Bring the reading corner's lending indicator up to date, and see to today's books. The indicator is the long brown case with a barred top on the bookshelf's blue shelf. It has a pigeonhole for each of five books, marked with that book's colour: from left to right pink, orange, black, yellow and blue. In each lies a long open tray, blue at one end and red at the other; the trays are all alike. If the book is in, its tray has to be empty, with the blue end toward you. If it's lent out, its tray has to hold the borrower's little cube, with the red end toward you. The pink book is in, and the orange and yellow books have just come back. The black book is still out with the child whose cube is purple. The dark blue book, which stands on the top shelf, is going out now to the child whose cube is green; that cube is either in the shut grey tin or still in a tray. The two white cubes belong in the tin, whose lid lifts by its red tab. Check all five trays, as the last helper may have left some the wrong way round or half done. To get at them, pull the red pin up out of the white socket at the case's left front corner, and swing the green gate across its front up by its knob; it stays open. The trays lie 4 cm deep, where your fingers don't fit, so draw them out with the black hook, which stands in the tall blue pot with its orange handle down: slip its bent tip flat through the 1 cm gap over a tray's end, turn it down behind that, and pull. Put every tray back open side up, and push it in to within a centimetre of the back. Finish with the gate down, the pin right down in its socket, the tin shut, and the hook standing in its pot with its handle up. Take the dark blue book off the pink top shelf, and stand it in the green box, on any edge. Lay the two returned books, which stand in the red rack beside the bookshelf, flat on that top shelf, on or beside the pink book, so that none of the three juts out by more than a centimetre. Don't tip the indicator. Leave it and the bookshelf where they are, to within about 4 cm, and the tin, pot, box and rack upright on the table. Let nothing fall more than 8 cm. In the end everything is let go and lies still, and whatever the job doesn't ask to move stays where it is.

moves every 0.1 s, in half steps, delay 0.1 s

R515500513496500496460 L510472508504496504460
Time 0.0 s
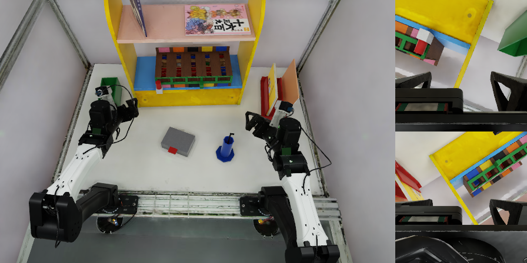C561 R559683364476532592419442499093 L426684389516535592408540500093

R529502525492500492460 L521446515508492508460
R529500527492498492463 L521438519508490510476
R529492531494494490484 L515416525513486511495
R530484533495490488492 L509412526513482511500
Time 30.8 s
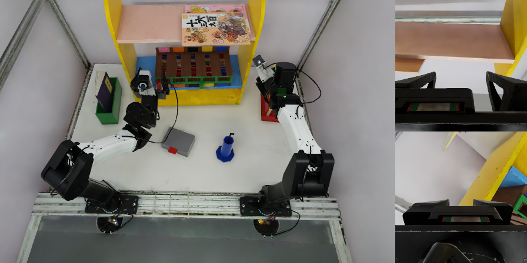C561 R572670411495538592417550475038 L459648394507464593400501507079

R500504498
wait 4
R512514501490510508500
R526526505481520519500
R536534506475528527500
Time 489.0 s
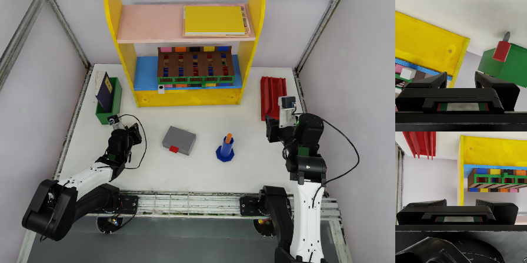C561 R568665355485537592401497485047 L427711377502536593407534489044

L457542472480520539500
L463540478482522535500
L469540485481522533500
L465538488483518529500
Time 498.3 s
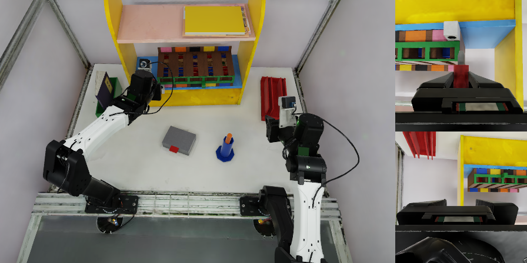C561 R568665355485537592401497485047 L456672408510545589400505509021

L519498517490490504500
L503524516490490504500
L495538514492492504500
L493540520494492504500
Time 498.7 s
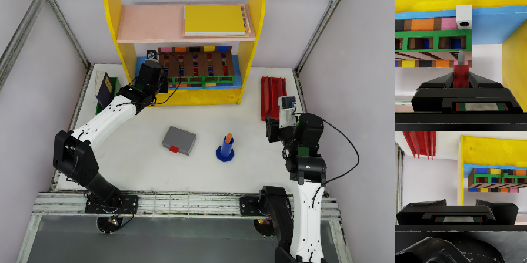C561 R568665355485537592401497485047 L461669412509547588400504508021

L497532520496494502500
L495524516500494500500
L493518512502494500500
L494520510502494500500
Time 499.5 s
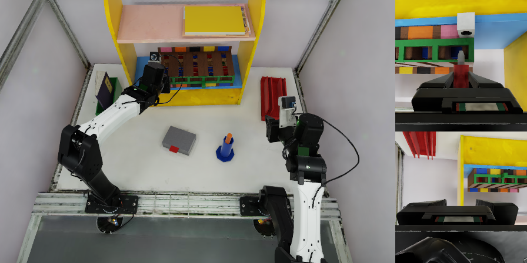C561 R568665355485537592401497485047 L462675416508548587400504507021

L490528502496494502500
L490524500498494502500
L490524500496494502500
L490524498496494502500
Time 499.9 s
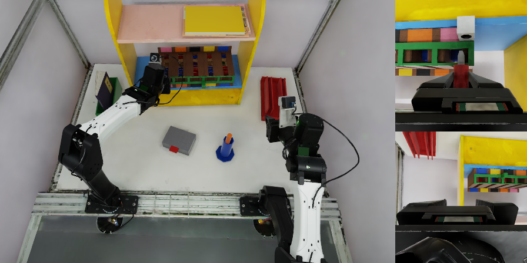C561 R568665355485537592401497485047 L462676416508548587400504507021

L490524498496494502500
L490524498496494502500
L490524498496496502500
L490524498496494502500
L490524498496494502500
L492524498496496502500
L492524498496496502500
L492524498496496502500
L492524498496496502500
L492526498496496502500
L492526496496496502500
L492522498496496502500
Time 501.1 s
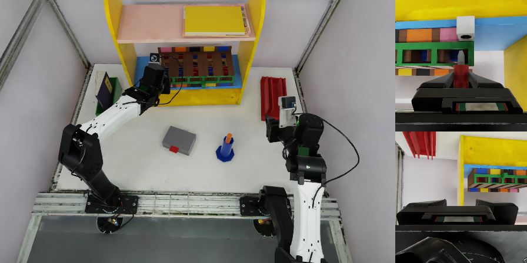C561 R568665355485537592401497485047 L462677416508548588400504507021

L492516498496496502500
L492514500
L494514500
L494514498
L494514498
L494514498
L494512498
L494512498
L494512498
L494512498
L494512498
L494512498
L494512498
L494510498
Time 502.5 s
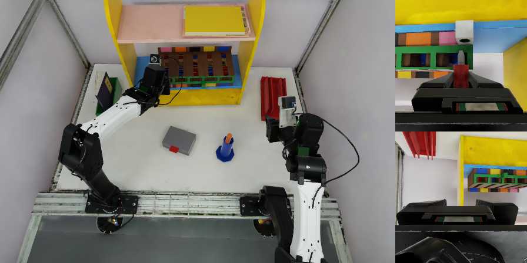C561 R568665355485537592401497485047 L462678416507548587400504506021

L496508498
L496508498
L496506498
L498506498
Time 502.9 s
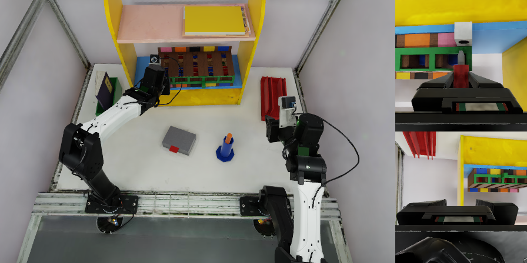C561 R568665355485537592401497485047 L461679416506549587400503506021

L498506498
L496514500
L496522502
L496532504
L498532508
L500532510
L502540506
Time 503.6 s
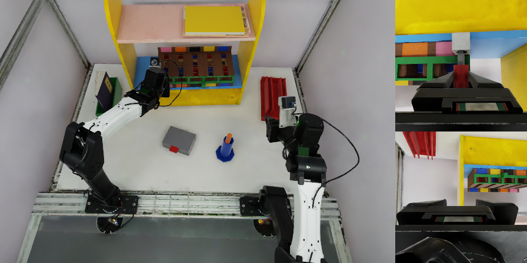C561 R568665355485537592401497485047 L461683417505550587400503505021

L502554502
L504560496
L504554494
L504560492
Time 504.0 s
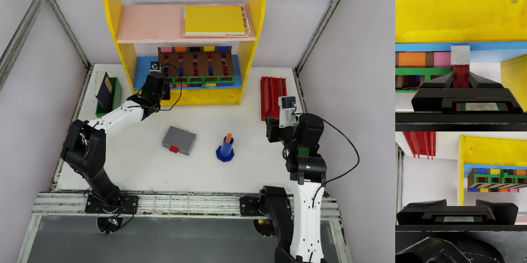C561 R568665355485537592401497485047 L460688417505547588400504504021

L504560492492502502500
L504560490488502505500
L504560490486504505500
L506560490484504505500
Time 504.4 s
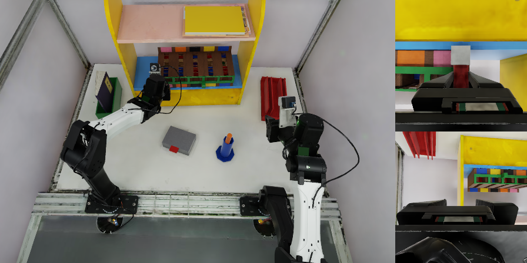C561 R568665355485537592401497485047 L460688417505543590400505503021

L506546492484504505500
L504532492484504505500
L504518494484504505500
L504504496484504505500
L504506494486504505500
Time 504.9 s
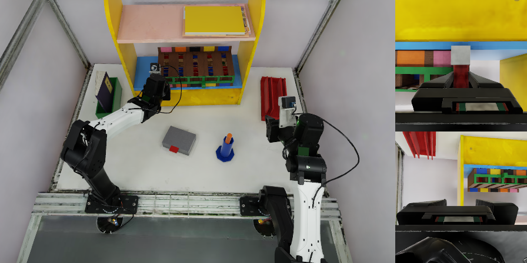C561 R568665355485537592401497485047 L460688418504543590400504503021

L504506494488504503500
L504506496492504500500
L504506496492504500500
L504506496494504500500
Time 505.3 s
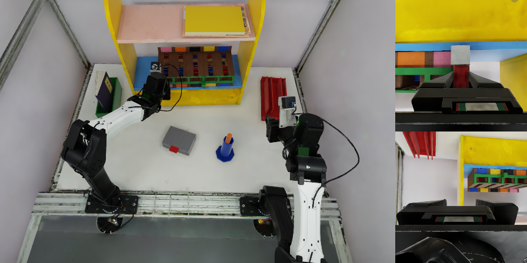C561 R568665355485537592401497485047 L460688418504546588400503503021

L504506496494504500500
L504506496494504500500
L504506496494504500500
L504506496494504500500
L504506496494504500500
L504506496494502502500
L504506496
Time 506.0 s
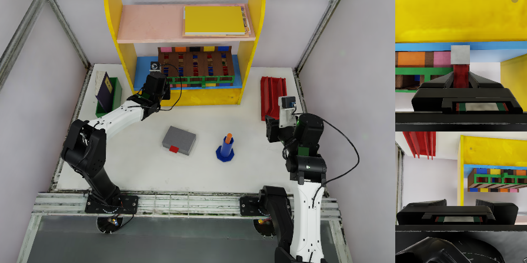C561 R568665355485537592401497485047 L460688418505547588400504504021

L504506496
L504506494
L504506494
L504506496498502502521
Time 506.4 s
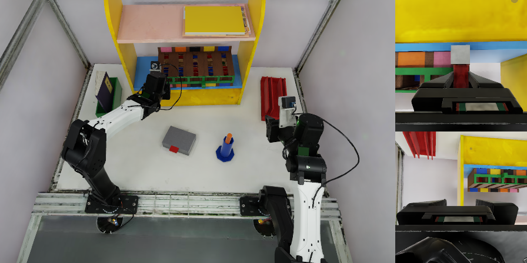C561 R568665355485537592401497485047 L460688418505548588400503504021

L504506496498502500521
L504502498498502500513
L506496500
L506492502
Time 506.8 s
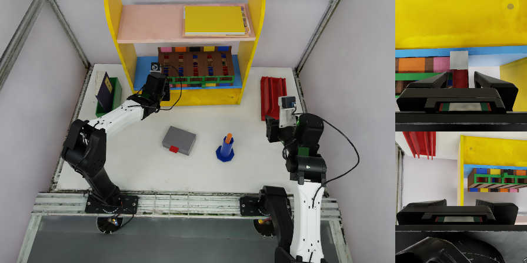C561 R568665355485537592401497485047 L460690417505551586400502504041

L506488506506500498500
L507464480508500496500
L506444454508500496500
L487432433509496484500
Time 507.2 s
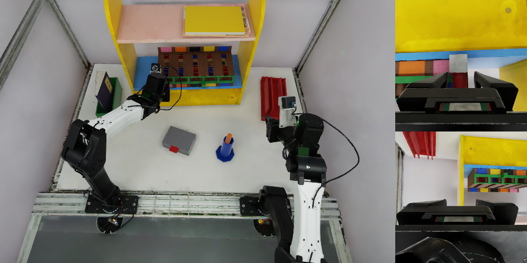C561 R568665355485537592401497485047 L460691416504553585400501504041

L468424423513490471500
L451440434514484459500
L446462448514482451500
L442480459512482447500
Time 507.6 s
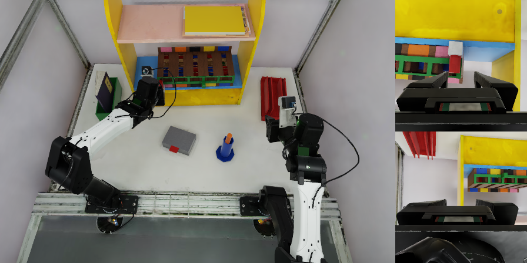C561 R568665355485537592401497485047 L454682404507550587401513501041

L446478464513484443500
L452466468517486441500
L456456468521486439500
L458456468523486439500
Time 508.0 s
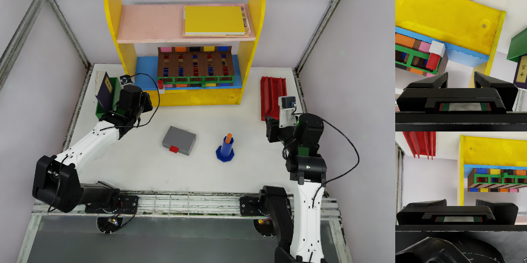C561 R568665355485537592401497485047 L442684397508548587407535489041

L458458468521486441500
L458460468521488441500
L456460468521488441500
L458462466521488441500
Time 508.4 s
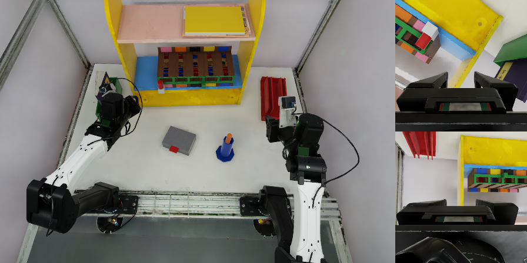C561 R568665355485537592401497485047 L431683390510542590421559481041

L460462466521490443500
L460464466521490443500
L458464466519490445500
L460466464519492445500
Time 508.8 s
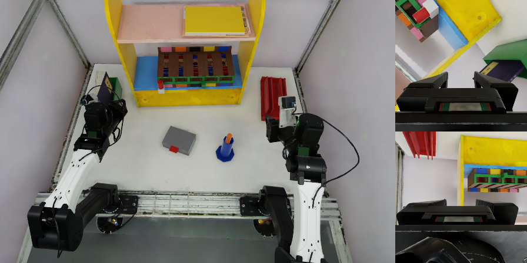C561 R568665355485537592401497485047 L420683383509535593443578477041

L462466464520492447500
L462472462520494447500
L468474465518496451500
L483476475516500461500
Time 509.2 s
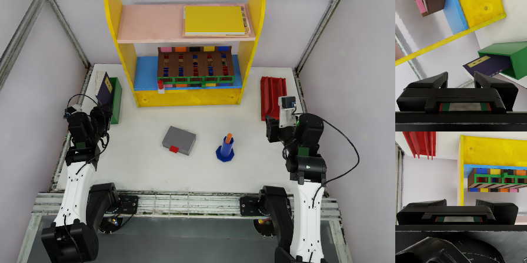C561 R568665355485537592401497485047 L409682376506527596468592476041

L493476480515502469500
L495478482515504473500
L489480480513502475500
L491482482513502479500
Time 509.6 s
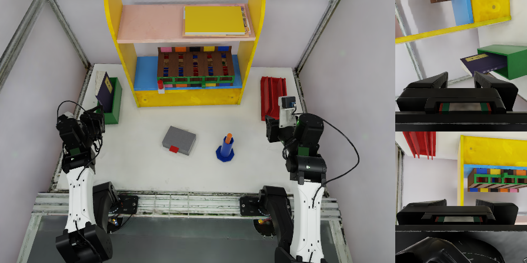C561 R568665355485537592401497485047 L405682373507524597484596478041

L502482490511504487500
L506486492512504489500
L502486490512504491500
L493488488512500491500
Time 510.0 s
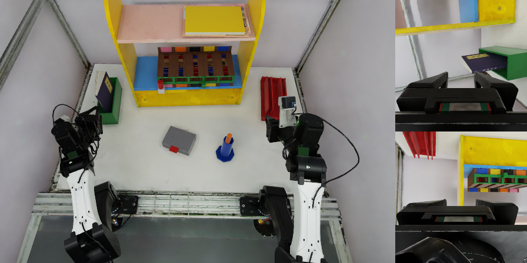C561 R568665355485537592401497485047 L403681371507521598493598480041

L491484488512500491500
L498482490512502493500
L502484494512504495500
L508486496510504500500
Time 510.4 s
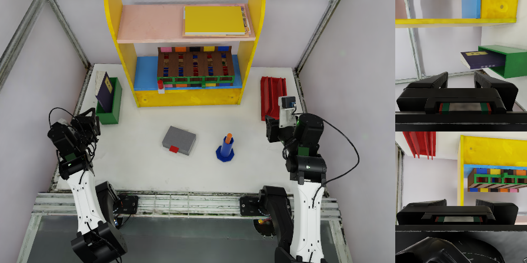C561 R568665355485537592401497485047 L400681369506519598501598481041

L508486498510504502500
L508484498510504504500
L506486500510504506500
L506486500510504506500
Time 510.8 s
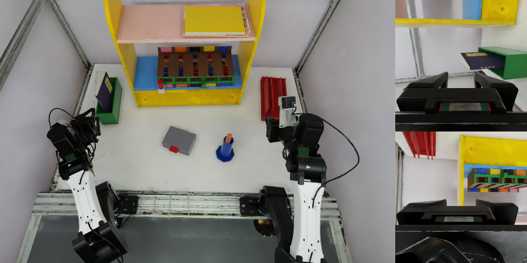C561 R568665355485537592401497485047 L400681369507519598503598481041

L506486500510502506500
L504486500510502506500
L504486500510502506500
L504486500510502506500
L504486500510502506500
L504486500510502506500
L504484500510502506500
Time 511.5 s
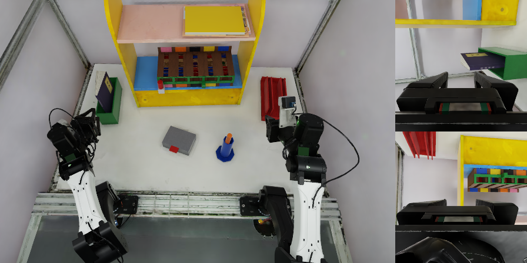C561 R568665355485537592401497485047 L400682369507519598503598481041

L504484500508502504500
L502488500506502504500
L502492500
L502494500
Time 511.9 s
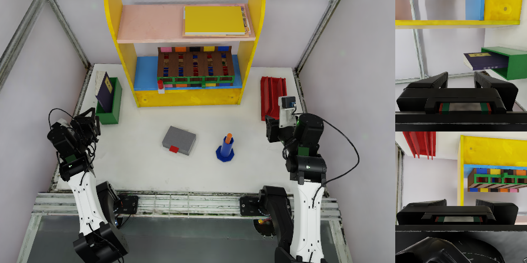C561 R568665355485537592401497485047 L400680369507516598501599484041

L502496500
L502496500
L502496500
L502496500
L502496500
L502496500
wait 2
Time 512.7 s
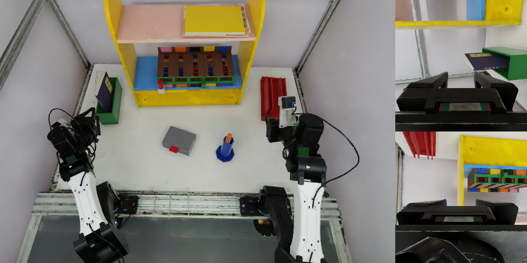C561 R568665355485537592401497485047 L401680369507515599501599485041

hold
hold
hold
hold
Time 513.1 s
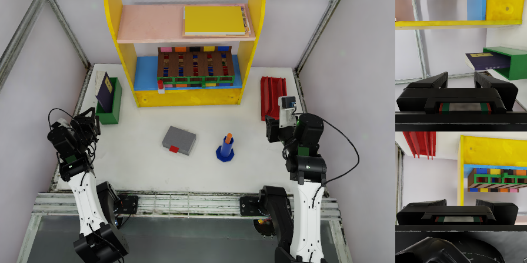C561 R568665355485537592401497485047 L401680369507515599500599485041

done
